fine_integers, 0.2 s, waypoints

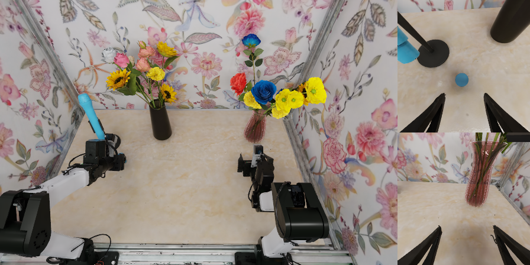R 385 -307 96, 96 -1 -27, 1 -100 5, 93. L 383 279 83, 70 -4 -71, -7 -100 -1, 65. Camera -136 -82 870, 65 1 -76, 0 -100 0
38544,-30740,9561,24718,530,18812,9340,38253,27878,8346,28889,-1082,11839,6482

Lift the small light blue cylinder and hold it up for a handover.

38545,-30739,9563,24718,530,18813,9340,38716,27945,7872,28865,-1035,11747,6490
